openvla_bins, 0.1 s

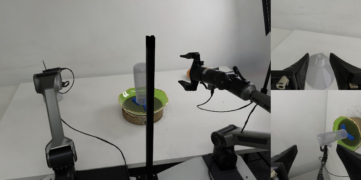R 196 -86 1032, -51 -24 82, -2 96 27, 100. L -471 -23 1390, -32 -3 95, 93 -21 31, 51. Camera 747, -2 -87 -50

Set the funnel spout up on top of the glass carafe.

128 128 128 128 128 128 254 127 130 128 127 128 128 122
